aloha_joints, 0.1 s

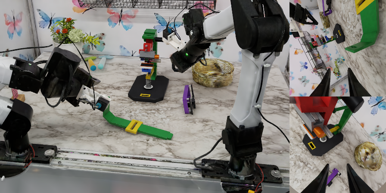R joints 23 89 57 -14 -2 -27, 379 -121 140, 62 34 -71, 69 -66 29, 41. L joints -72 37 15 -9 -43 84, 185 128 139, 84 -38 -38, -22 41 -88, 36. Camera -722 -154 617, 87 12 -48, 14 -99 0
[-1.253, 0.647, 0.255, -0.155, -0.743, 1.471, 0.39, 0.407, 1.551, 0.996, -0.242, -0.039, -0.478, 0.45]

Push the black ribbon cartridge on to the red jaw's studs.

[-1.253, 0.647, 0.255, -0.155, -0.743, 1.471, 0.39, 0.312, 1.640, 1.146, -0.530, -0.178, -0.737, 0.39]
